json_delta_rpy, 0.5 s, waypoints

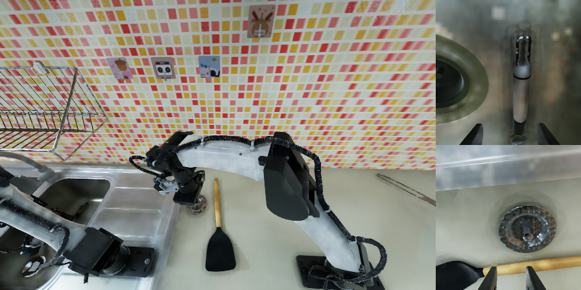R 164 105 78, -2 -4 -100, 99 -11 -1, 27. L 132 693 -122, 16 23 -96, 10 96 25, 50. Camera -80 -4 565, 73 6 -68, 5 -100 -3

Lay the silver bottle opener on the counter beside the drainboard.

{"right": {"position": {"x": 0.1, "y": 0.2, "z": -0.1}, "grip": 0.30}, "left": {"position": {"x": 9.7, "y": 10.0, "z": -6.7}, "rotation": {"roll": 2.3, "pitch": 0.0, "yaw": 1.0}, "grip": 0.54}}
